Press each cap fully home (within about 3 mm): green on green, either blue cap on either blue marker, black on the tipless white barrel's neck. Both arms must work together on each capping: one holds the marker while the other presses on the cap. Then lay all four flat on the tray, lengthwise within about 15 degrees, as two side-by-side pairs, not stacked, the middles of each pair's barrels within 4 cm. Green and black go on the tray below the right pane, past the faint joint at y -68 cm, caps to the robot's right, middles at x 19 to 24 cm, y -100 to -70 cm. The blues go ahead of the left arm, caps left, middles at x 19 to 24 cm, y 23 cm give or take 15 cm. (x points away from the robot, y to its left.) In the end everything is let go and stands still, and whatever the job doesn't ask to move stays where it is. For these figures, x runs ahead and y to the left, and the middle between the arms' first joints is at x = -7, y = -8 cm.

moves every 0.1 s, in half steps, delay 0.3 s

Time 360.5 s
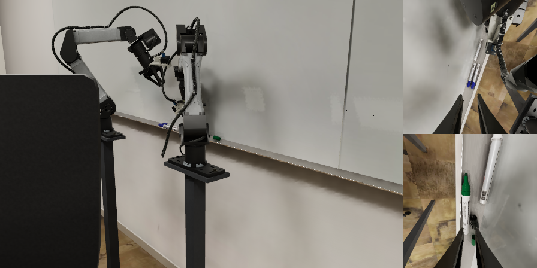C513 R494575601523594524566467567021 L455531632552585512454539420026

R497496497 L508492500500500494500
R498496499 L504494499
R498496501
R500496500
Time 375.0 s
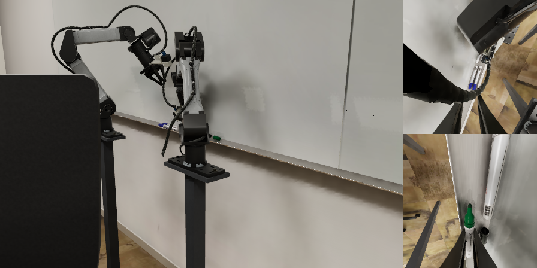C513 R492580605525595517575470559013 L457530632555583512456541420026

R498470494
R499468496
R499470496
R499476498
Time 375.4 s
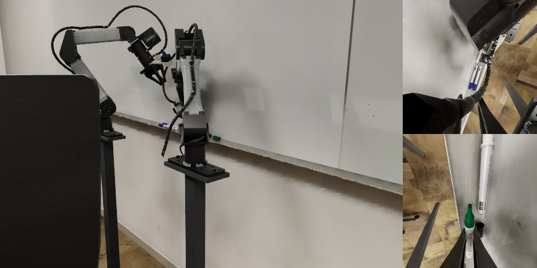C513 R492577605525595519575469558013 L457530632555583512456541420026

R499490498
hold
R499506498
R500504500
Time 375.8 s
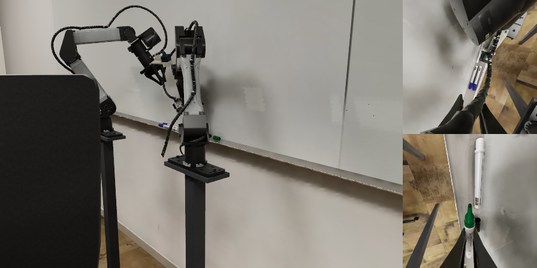C513 R492573605524594522575467557013 L457530632555583512456541420026

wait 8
R494496487502506499490 L511498501500496500500
R487488473503512497490 L521496501498494499500
R482478457505518497490 L531496500498492499500
R477460450511522495490 L540492504497488497500
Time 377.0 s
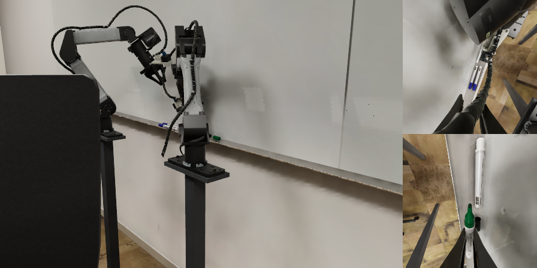C513 R492573605524595521576468557013 L457530632555583512456541420026

R480442449519526493490 L549488504498488494500
R485436450523532492490 L552486503500488494500
R489436449527534493490 L553494498501490498500
R493436448530538494490 L554502492502492501500
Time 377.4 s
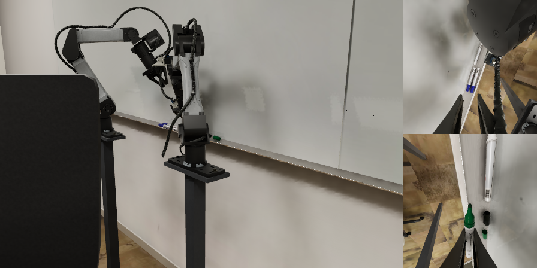C513 R488572598526595520579467552013 L460532630552585510455537419026

R496434447534538497490 L555510488505496503500
R499428449537540499490 L554516484505498505500
R501428450541540499490 L553520480508500506500
R504428451544542501490 L554522477508502506500
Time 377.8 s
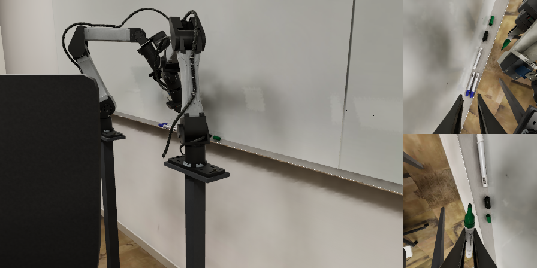C513 R484563590530591527585461536013 L466535627549587509453535419026

R508432450546542502490 L555526473510502506500
R512432451547542504490 L553530472512502507500
R518434452550540508490 L553532467514502507500
R523436453550540508490 L553534467514502505500
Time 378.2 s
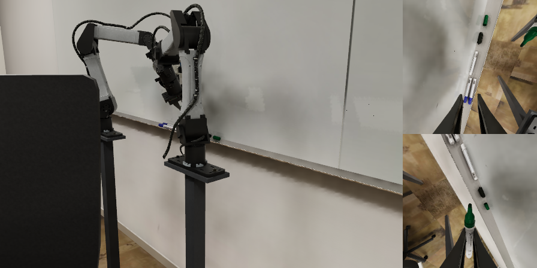C513 R482553582534586538590459514013 L473541621543590508446532422026

R527438454550538510490 L556534469516502504500
R528438457550538510490 L556536469515500502500
R533440460552536509490 L560536468519500501500
R537440461552536509490 L560538468518500499500
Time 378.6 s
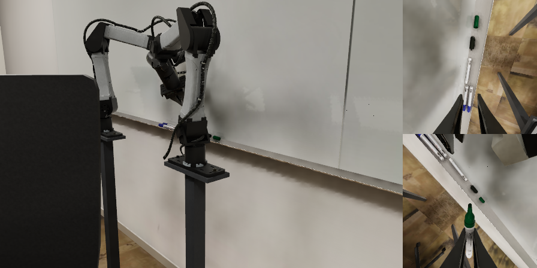C513 R482544574536578551593464490013 L479549613536593509439531428026

R542442464552536509490 L560538470520500497500
R545442467554536509490 L561538472521500494500
R548442471554536509490 L564534475523500492500
R550442470554534509490 L568532476524500489500
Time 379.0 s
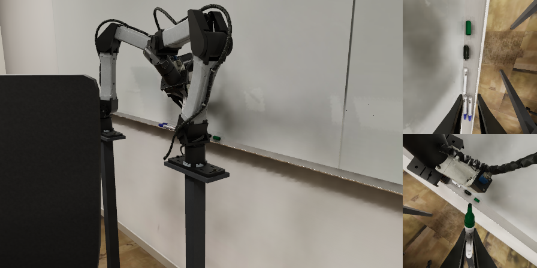C513 R484536567538568562592476470013 L485557606532594514433533434026

R549442473554534510490 L569528478524498488500
R549442475555534512490 L567526480523498486500
R546444478551534513490 L564522483521496486500
R542448481546530511490 L559518487519496487500
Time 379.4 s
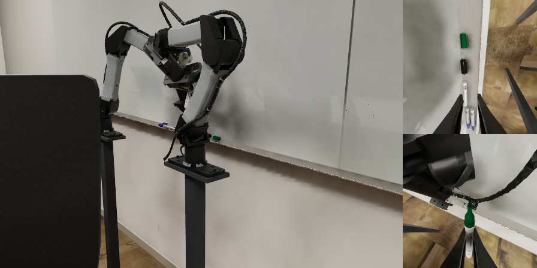C513 R489530563542557570589490455013 L492564600533592520430538439026

R535458485539526506490 L550510493515494488500
R531464486533522506490 L543508497511494489500
R528470488528518505490 L537504500510494489500
R524472489526516504490 L535506501510494491500
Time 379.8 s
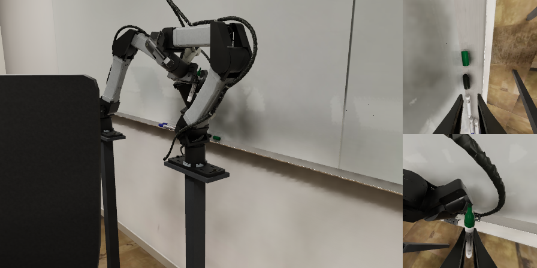C513 R494522559547545576582510443013 L500570595537589526430545445026

R520474491523514502490 L531506500510494491500
R517478493521512501490 L527506501509494494500
R515478494518512499490 L524508504509494494500
R515480494516510500490 L524508506509494496500
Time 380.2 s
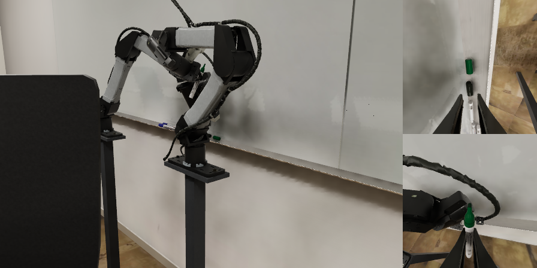C513 R497519557551538577576522439013 L505571593540587529431549447026

R515478494516510500490 L525512508509492496500
R515480494514510498490 L521510509507494496500
R512484497514508496490 L515506509507494496500
R510486497512508497490 L513502509507494496500
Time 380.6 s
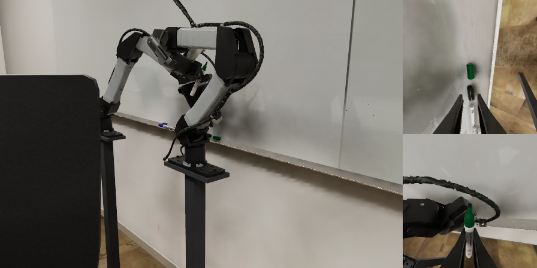C513 R498517556552535578574528438013 L506572592541586530432551447026

R510486497509506496490 L511502510507494496500
R508486498509506496490 L511502510507494496500
R506488498507504496490 L511502510505494497500
R504492499506502498490 L510502506505494497500
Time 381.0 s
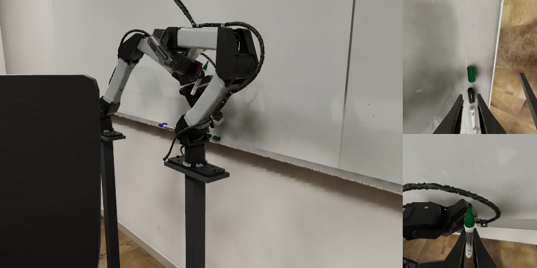C513 R499516556553533578572530438013 L508573592541586531432551448026

R502496499 L505500505
L503500503
hold
hold
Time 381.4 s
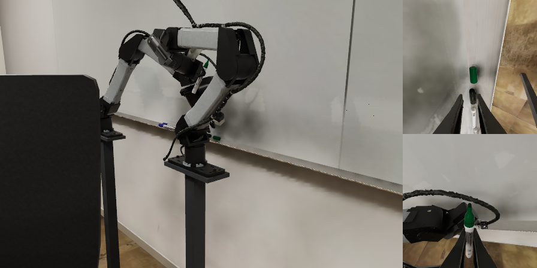C513 R500515556555530578571531437013 L509574593541585534434553447026

hold
hold
L506508490496496499500
L514514482493490496500
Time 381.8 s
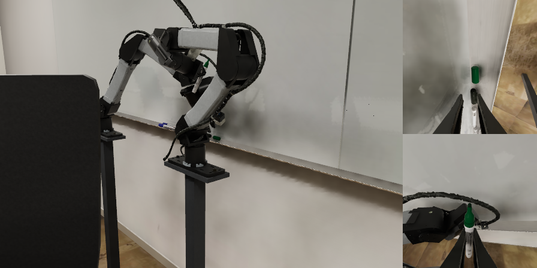C513 R500514556555529578571532438013 L509573594541584535435554447026

L516520481493492498500
L513524486496494501500
L509522494
L509520496
L507516496
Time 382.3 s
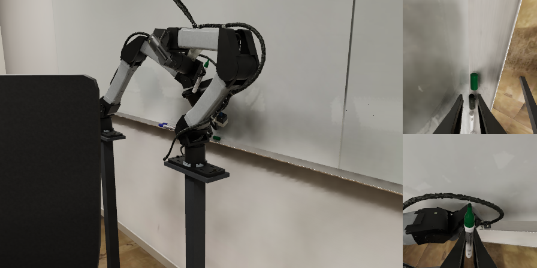C513 R500514556555529578571532438013 L511575591542584535437554444026

L507516496
L507514496499500502500
L507514496
L505514497
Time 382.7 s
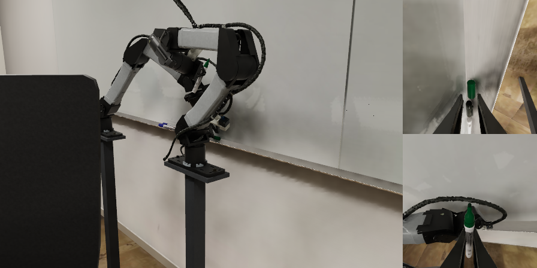C513 R500514556555529578571532438013 L513579590540585535437553443026

L502516499499500504500
L500516500
L500518500501500504500
L499522502502500506491
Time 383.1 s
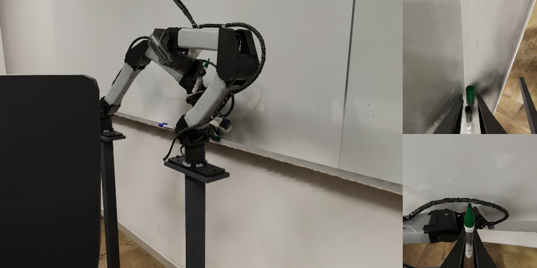C513 R500514556555529578571532438013 L514581590540585535437553443026

L499526502500500506491
L495526503500500506495
L491526504500500506500
L491526504500500508483
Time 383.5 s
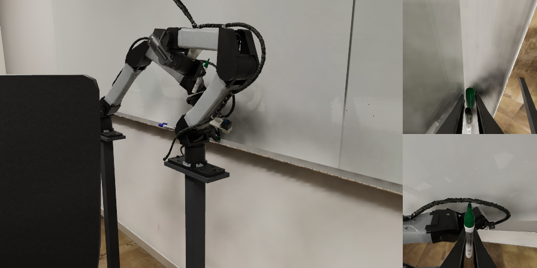C513 R500514556555529578571532438013 L514581589540584535437554444022

L491524504500500508483
L489524505500500508487
L487524506498500509487
L486524504498500509487
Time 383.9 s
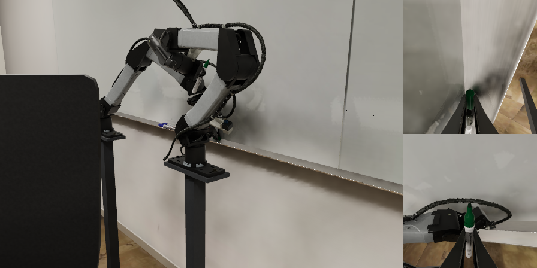C513 R500514556555529578571532438013 L515581589541584536438554444014

L486520504498500509490
L484516502500500506490
L477506506500500506490
L470496510500500506490
L468480513497500503490
L470464510496500501490
L470446510495502497490
L477426506494502491490
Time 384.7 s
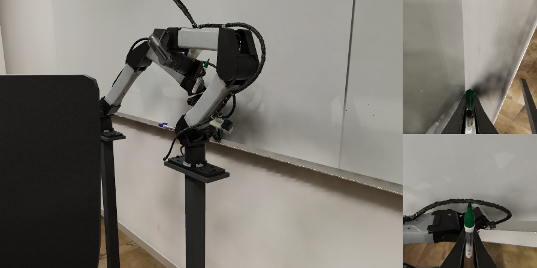C513 R500514556555529578571532438013 L515581589541584536438555444014

L485430504494500491490
L498434501493500489490
L502448499496500491490
L502456499496500493490
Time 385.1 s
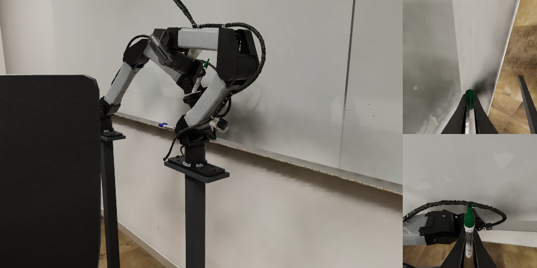C513 R500514556555529578571532438013 L510580591539585535437553444014

L502456501496500491490
L504456501496500491490
L504458499496500491490
L502470501498500494490
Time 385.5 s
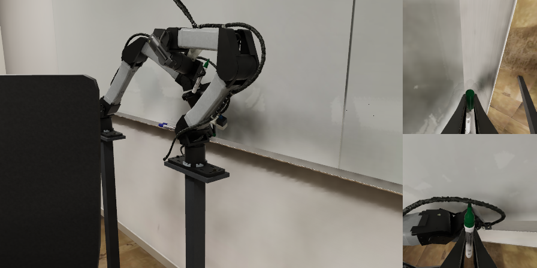C513 R500514556555529578571532438013 L510578591540585535437553443014

L501490502
L497506503
L497508503
L499508502
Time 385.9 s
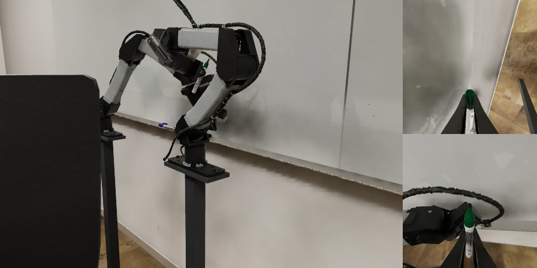C513 R500514556555529578571532438013 L511572590544584533439554442014

L499508502
L501508502
L501506502
L501506502
L501506502
L501506502
L501506502
L501506502
L501506502
L501506502
L501506502
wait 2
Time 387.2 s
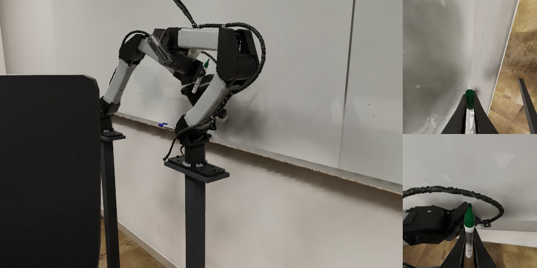C513 R500514556555529578571532438013 L511572590543584533439554442014

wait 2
R476508512505496505490 L504492484485504504490
R453516525510492508490 L507486471472506510490
R433528534514490515490 L511474454458510513490
R428528540520492520490 L515462438449512511490
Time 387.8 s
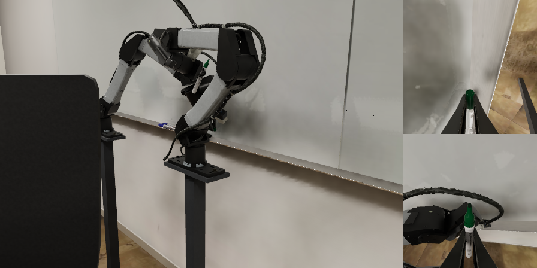C513 R500515556555529578572532438013 L510573590543584533439554442014

R448514530522498521490 L508468444459512511490
R456514528523502523490 L504464435459512509490
R456520528523502525490 L503456427458512507490
R460522527521502524490 L505450426460512504490
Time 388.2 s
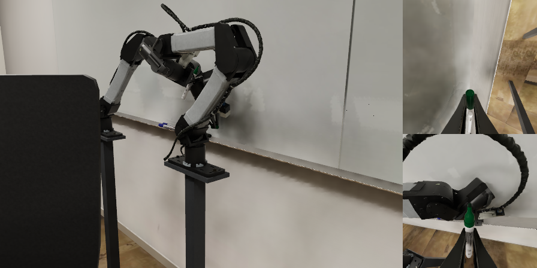C513 R490521561548530582576533444013 L513569587540590518436542436014

R468526527521506524490 L509438425461508500490
R475526529521508525490 L509432425462506498490
R479530530519510526490 L511426423462504496490
R485518523518510520490 L508442436468504496490
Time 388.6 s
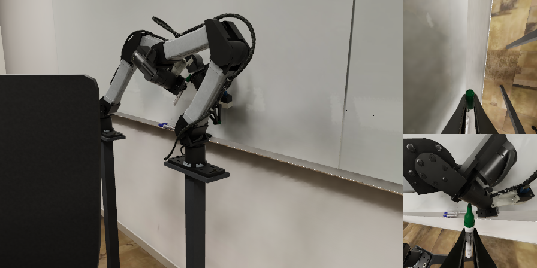C513 R483527564545530584574539446013 L515564580539592503432531434014

R494520524518512522490 L506438438468504496490
R505526526519516526490 L506432436468502496490
R513536527519518526490 L509418431467502492490
R530542527524526529490 L509406431464498489490
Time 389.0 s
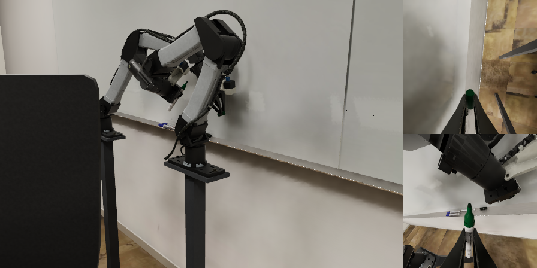C513 R479534568544530585570547447013 L518554573543590489433524430014

R545544528530532534490 L503404433463496491490
R535526522526526528490 L497430449470498496490
R542516518529526530490 L492438455473496499490
R545508513530526529490 L487454460474496503490
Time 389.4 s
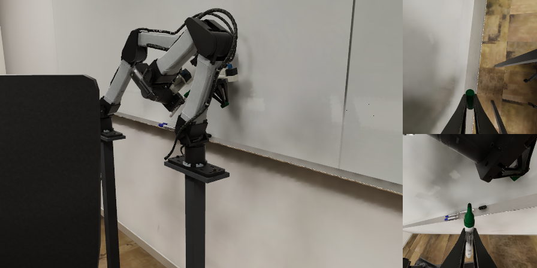C513 R482542571550529581560556443013 L521543566547585478435518426014

R548510508528526526490 L486456462476496502490
R545504505526524522490 L482468463478496504490
R538498504526520520490 L479478466483498507490
R535494501525520518490 L477482469483498507490
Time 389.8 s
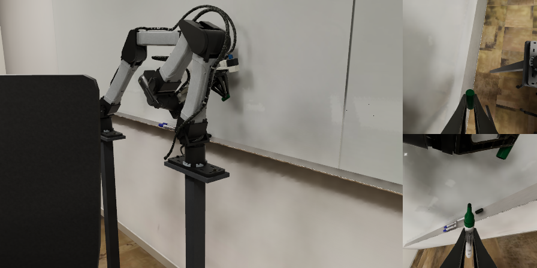C513 R490547573558528577545567442013 L522537563549583473438511422014

R533492502523518517490 L478484471485500506490
R525488502520514513490 L480484472486500504490
R525488500518512512490 L479488475489500505490
R522486498517512510490 L477492475489502507490
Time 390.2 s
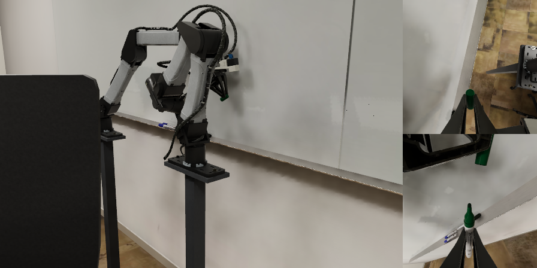C513 R496549573563526573534575444013 L520537562547583471441505419014

R522484496517512510490 L475494476489502507490
R522486496517512510490 L475496478489502507490
R520486497515510509490 L477496477491502504490
R516488498514508507490 L479488476490502503490
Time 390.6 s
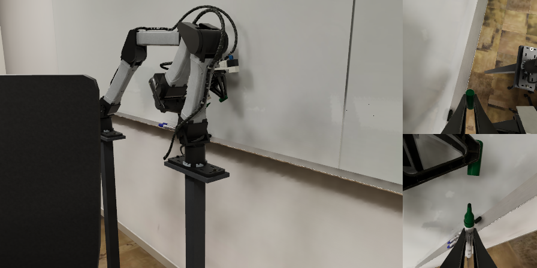C513 R499549572566525571528579446013 L519538562545584471443502418014

R510486499512506505490 L483480475490504501490
R508488500509504504490 L487474474491504498490
R508486500509504502490 L487472474491504496490
R508488500509504502490 L488472476491504496490
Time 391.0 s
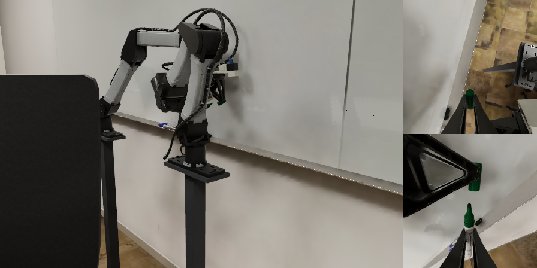C513 R501549572567525570524582448013 L518541562542586471444500417014

R506490500506504500490 L488472476491504496490
R504494501 L491472480491504496490
R502496499 L493474487493504496490
L497476495495502495490
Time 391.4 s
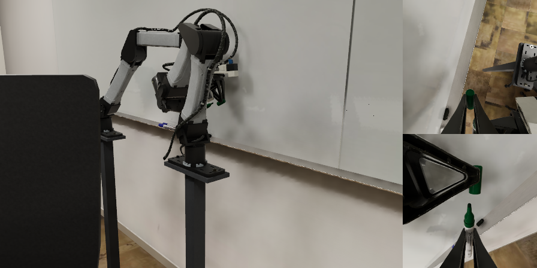C513 R501548572567524570523584450013 L517541561542586471444500417014

L499482498
L502492499
hold
L502506501
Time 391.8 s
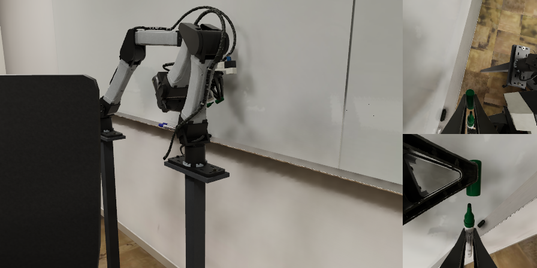C513 R502547572568522570522585452013 L516538559542585467442497418014

L502506501
L502506501
L502506501
L502506501
L502506501
L502506501
L502504501
L502504501
L502504499
L502504499
L500504500
L502504499
R501492504503500505490 L499504502506506498490
R500486506508502506490 L495502503510510497490
R498480507511502510490 L493500506512514497490
R500480506514502513490 L491500506514518498490
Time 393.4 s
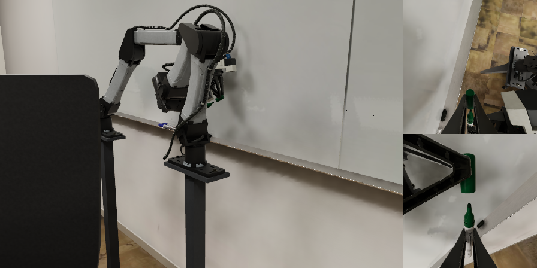C513 R502548572568522570523584451013 L516537559543584467442497419014

R503484503511502511490 L489500507514516498490
R504488501511502510490 L489502507512514499490
R502492501508502508490 L491508506511510501490
R501494502508500508490 L491508506509506502490
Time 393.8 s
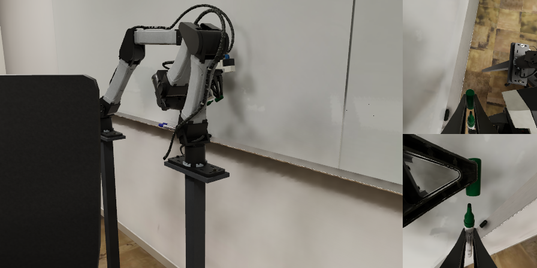C513 R501545573568522570520586453013 L515537559542585467437501422014

R499494502506500507490 L493506506506504500490
R501494502506500507490 L497504505
R501494502506500507490 L497504505
R499494502505500505490 L497504505
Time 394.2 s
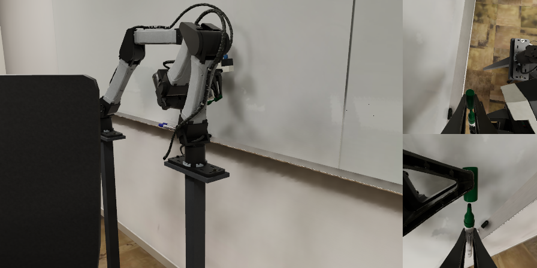C513 R502545572568522570518587455013 L514537559541585468434503425014

R499498502 L497504505
R497500503 L497504503
L497504503
L496502501
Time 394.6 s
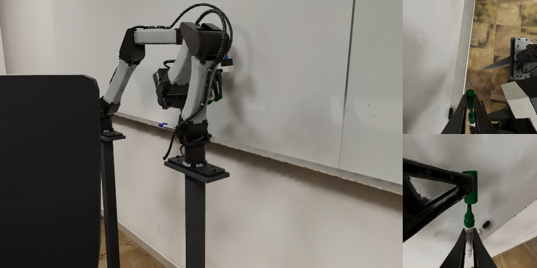C513 R502544572569521570517588456013 L514537559541585468433504426014

hold
hold
hold
hold
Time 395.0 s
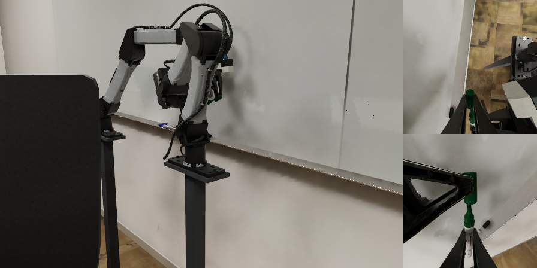C513 R502544573568521570516589457013 L514537560541586469433505426014

hold
hold
hold
L498494499
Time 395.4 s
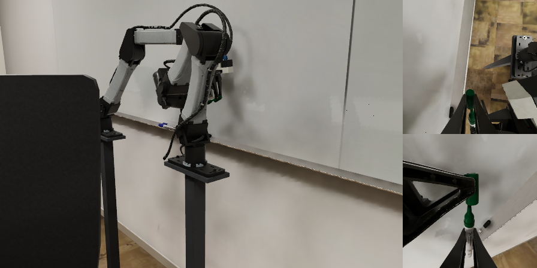C513 R502544573568521570516589457013 L514538560540586469433505426014

L494492500
R502504499498500499490 L492494500
R501504498 L492496500
R503508495496500499490 L490500503501500502490
R508508490 L488504501501500504490
R511512487495502495490 L486510504
R512516482495502495490 L483516505502500508490
R513518480494502493490 L481520505502500508490
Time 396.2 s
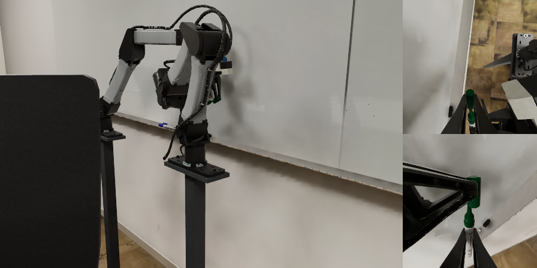C513 R502545573567522570516589457013 L513539560540587470433505426014

R515516479494504493490 L481518505503500510490
R524504475497510490490 L467530517509498518490
R534488472502518485490 L450540530513496527490
R534486472502518485490 L452538529513496526490
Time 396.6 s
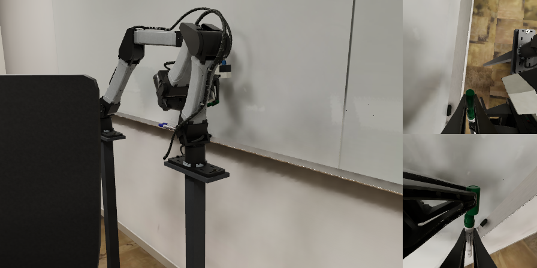C513 R502547572567524571516588455013 L512541561537588471433504426014

R545478465503524481490 L436550540517496535490
R553470457506532476490 L415564554525494547490
R553468457507532478490 L413562554525494547490
R549470460507530478490 L418560551522496546490
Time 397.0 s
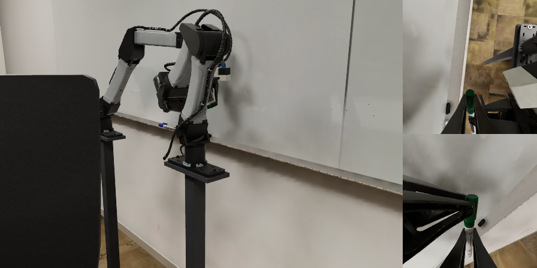C513 R502548571567524570517587454013 L510544562535590472433503426014

R549470460507530478490 L418558549522496544490
R549470460507530478490 L418560549522496544490
R549470460507530478490 L417558547522496544490
R541476468506524482490 L435546536515498535490
R532480473504520484490 L449534526511498526490
R527484478503516487490 L461526517508498521490
R527484478503516487490 L461526518508498521490
R524486481503514489490 L471518514506498515490
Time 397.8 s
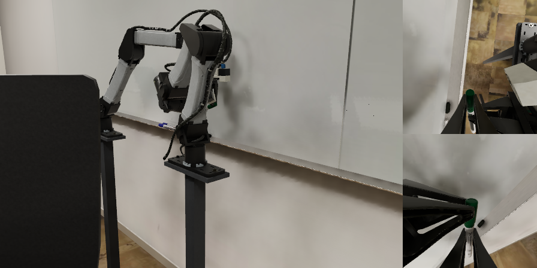C513 R503548571567524570517587454013 L510544562534590473433503426014

R521488484502512491490 L478512510503500512490
R517490485502510493490 L481508507502500508490
R515492488502508493490 L486504504502500506490
R513492488500506494490 L490500503499500504490
R510494491501506496490 L492496500499500502490
R508494492501504496490 L495494497498500501490
R507496494 L498490494496502499490
R507496494501502498490 L500488494
R507496494 L500488494
R507496494 L500488494
R507496494 L500488494
R507496494 L500488494
R507496494 L500488494
R505498495 L498488494
R505498495 L499490496
R505500495 L499494496
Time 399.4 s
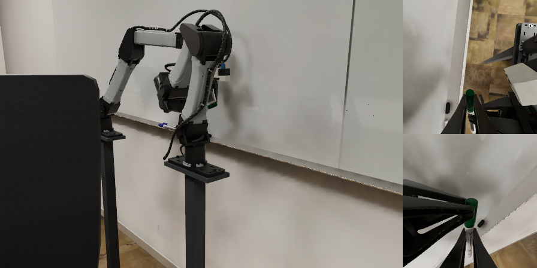C513 R503548571567524570517587454013 L510544562534590473433503426014

R503502497 L499494496
R503504497 L497496497
R501504498 L498498499
R501506498
